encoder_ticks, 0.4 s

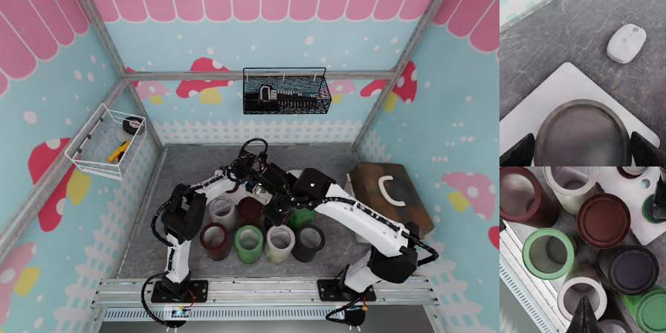R joints 58 92 105 -82 0 0, 185 -11 263, 19 30 -93, 84 -54 0, 0. L joints -32 116 86 -17 8 8, 454 1 103, 51 -47 -72, -68 -73 0, 88. Camera -115 47 878, 63 0 -78, -1 -100 0
2710,3096,3245,1120,2051,2052,0,1689,3366,3032,1859,2137,2143,88

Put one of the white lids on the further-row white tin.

2715,3076,3227,1127,2052,2051,0,1689,3206,2991,1719,2118,2122,84
